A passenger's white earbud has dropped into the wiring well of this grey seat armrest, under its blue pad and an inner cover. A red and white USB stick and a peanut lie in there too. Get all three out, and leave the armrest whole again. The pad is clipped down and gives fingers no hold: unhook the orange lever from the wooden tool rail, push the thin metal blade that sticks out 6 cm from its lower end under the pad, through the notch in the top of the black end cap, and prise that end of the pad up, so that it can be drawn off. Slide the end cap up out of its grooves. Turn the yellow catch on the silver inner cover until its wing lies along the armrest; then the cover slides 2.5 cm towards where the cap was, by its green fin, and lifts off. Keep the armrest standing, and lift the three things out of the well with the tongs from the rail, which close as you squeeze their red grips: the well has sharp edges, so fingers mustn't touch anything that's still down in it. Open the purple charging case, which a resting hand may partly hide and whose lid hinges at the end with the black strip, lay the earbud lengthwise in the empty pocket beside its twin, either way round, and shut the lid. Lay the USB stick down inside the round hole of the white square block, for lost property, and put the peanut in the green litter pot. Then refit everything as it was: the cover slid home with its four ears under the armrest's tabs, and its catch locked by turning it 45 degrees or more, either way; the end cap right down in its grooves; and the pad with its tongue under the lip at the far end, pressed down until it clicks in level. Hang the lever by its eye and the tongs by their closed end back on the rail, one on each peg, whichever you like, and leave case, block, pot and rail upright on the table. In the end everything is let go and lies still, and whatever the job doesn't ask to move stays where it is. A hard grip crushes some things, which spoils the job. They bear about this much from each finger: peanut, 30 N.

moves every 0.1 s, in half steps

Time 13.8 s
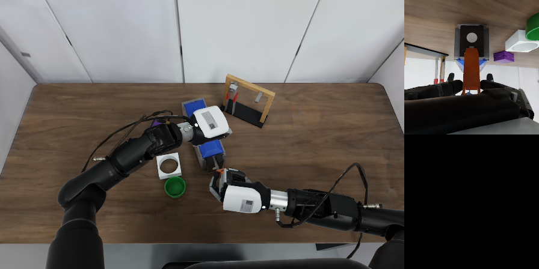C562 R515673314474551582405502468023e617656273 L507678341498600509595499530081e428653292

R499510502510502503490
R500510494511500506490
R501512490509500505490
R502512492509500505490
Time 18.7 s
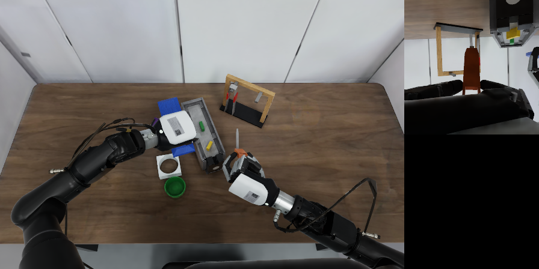C562 R527667325502532595400498503023e612671255 L483679338497599513595499530065e407648281

R508488540497514503490 L444518503e457470478
R507492538495512503490 L441520502
R509496543487514502490 L439518501
R511492552487518502490 L428522502502498501490
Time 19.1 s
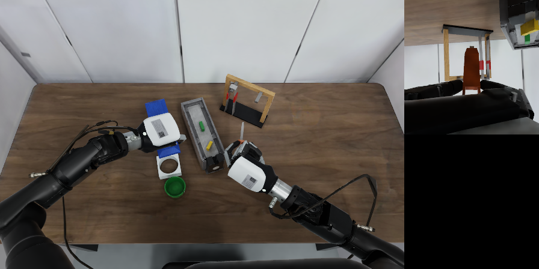C562 R530667333512539591401498514023e609672259 L471683338496599514595499530065e400643276

R505486535495512503490 L445518501e466468481
R502492532491510503490e495486541 L447516502e467460485
R505500535482512503490e497480549 L436514504503502503490
R505496544484514503490 L424516509
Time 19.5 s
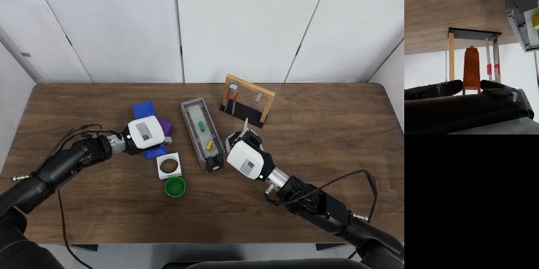C562 R532667340520548585403498524023e607670266 L460686339496599515595499530065e394638272

R501492528493508502490 L445512507
R501494528491508503490e498480537 L449518502e480466491
R505498531484510505490e500474546 L443520500503500499490e480460491
R506492540484512505490 L423522503
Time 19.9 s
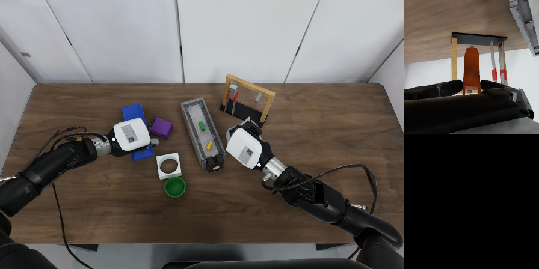C562 R533667345524557578405499531023e606668273 L450690339497599515595498530065e391633270

R503490528491508503490 L442514504
R505492531488510505490 L472534503
R505502535479512506490e493470546 L492554499e509506511
R507496536484510505490e498466546 L499554496e510504516
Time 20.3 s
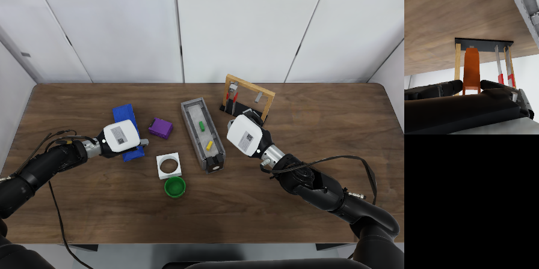C562 R534668351528567569407500538023e604665279 L443697340496599516595499532065e390633269

R506490540483510507490 L498546493
R509496539478512510490 L504528501
R510492535485512508490 L508516502
R506490527492508506490 L506512500e504488514
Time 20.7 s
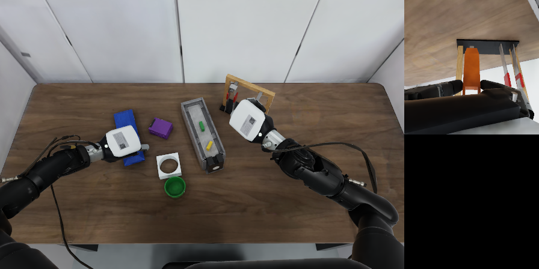C562 R536668357529576558410501544023e603660285 L443702340495599515595499532065e391634271

R505496523492504504490e505472523 L504506499e503480516
R506498521495502503490e510470520 L504502501
R508496520497502501490 L501498503
R505496516495502503490 L503498503
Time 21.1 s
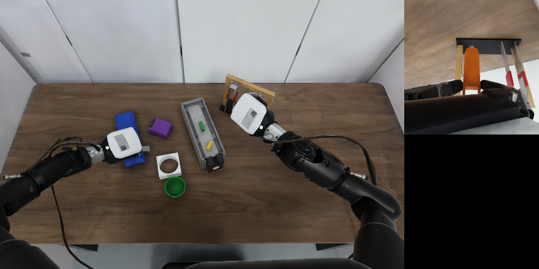C562 R538668360529579554411501546023e603657288 L443703339495599515595500531065e392632273

R503498516 L503500503
R505496516497502501490 L503500503e502484513
R504496514 L503500503e503480516
R501496509 L504498501
